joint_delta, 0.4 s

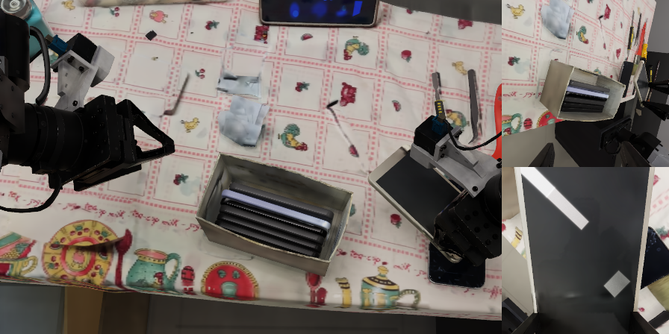R joints -4 77 56 -69 -15 -47, 214 -200 106, 1 26 -96, 68 -71 -19, 66. L joints 5 80 72 -75 40 -6, 261 146 203, 16 -63 -76, 8 -76 65, 53. Camera 2 -2 861, 35 5 -94, 2 -100 -5

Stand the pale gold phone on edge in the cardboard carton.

R587535595434377689460 L440467492545483366495
